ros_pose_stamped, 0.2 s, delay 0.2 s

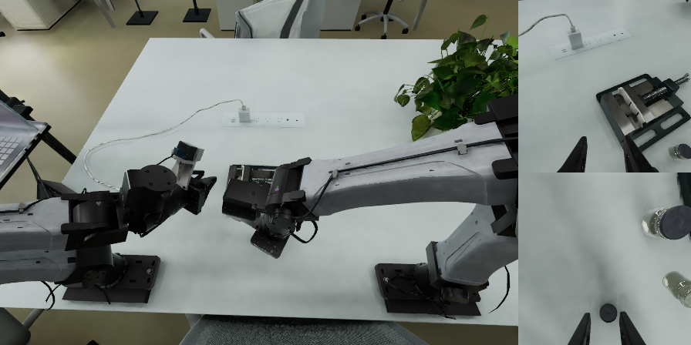R 79 -10 37, 3 8 -100, 88 -47 -1, 28. L 203 150 108, 77 -42 -48, -47 -88 0, 36. Camera -83 5 563, 56 3 -83, 3 -100 -1
right_pose: {position: {x: 0.0793, y: -0.0101, z: 0.0375}, orientation: {x: -0.856, y: -0.516, z: -0.034, w: 0.026}}
right_gripper: {position: 0.0281}
left_pose: {position: {x: 0.2032, y: 0.1497, z: 0.1082}, orientation: {x: 0.834, y: -0.210, z: 0.494, w: 0.125}}
left_gripper: {position: 0.0358}

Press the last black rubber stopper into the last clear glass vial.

right_pose: {position: {x: 0.0789, y: -0.0174, z: 0.0204}, orientation: {x: -0.857, y: -0.514, z: -0.029, w: 0.022}}
right_gripper: {position: 0.0286}
left_pose: {position: {x: 0.2034, y: 0.1500, z: 0.1081}, orientation: {x: 0.834, y: -0.210, z: 0.494, w: 0.124}}
left_gripper: {position: 0.0366}
